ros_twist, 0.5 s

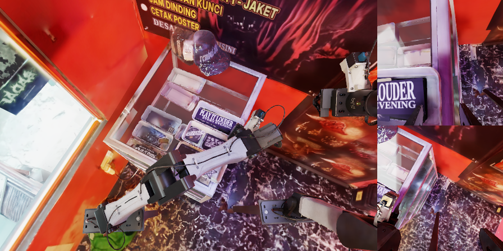R 278 -360 302, 47 -1 -88, -1 -100 1, 92. L 289 -165 36, 56 -9 -82, -48 -84 -24, 41. Camera 26 38 847, 35 -1 -94, -5 -100 -1

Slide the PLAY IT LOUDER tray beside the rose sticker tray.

right_twist: {linear: {x: 0.000, y: 0.000, z: 0.000}, angular: {x: 0.00, y: 0.00, z: 0.00}}
right_gripper: {position: 0.092}
left_twist: {linear: {x: -0.007, y: -0.022, z: 0.117}, angular: {x: 0.01, y: 0.01, z: 0.01}}
left_gripper: {position: 0.046}
